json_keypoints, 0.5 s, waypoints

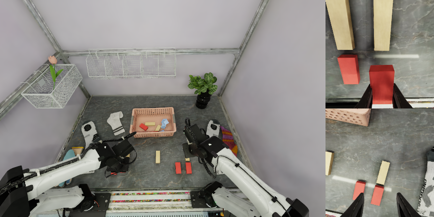R 209 -207 134, 36 8 -93, 21 -98 -1, 50. L 144 152 54, 6 -2 -100, 0 -100 2, 29. Camera -50 -63 790, 64 -1 -77, -2 -100 0
{"right": {"points": [165.6, -216.8, 244.9, 201.8, -172.6, 133.8, 216.5, -240.7, 133.3]}, "left": {"points": [136.5, 154.8, 174.0, 143.6, 127.9, 54.7, 143.6, 176.4, 53.6]}}

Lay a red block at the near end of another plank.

{"right": {"points": [165.7, -216.7, 245.2, 202.0, -172.5, 134.1, 216.7, -240.6, 133.6]}, "left": {"points": [135.1, 155.5, 169.9, 141.1, 144.8, 50.1, 141.1, 164.8, 50.0]}}
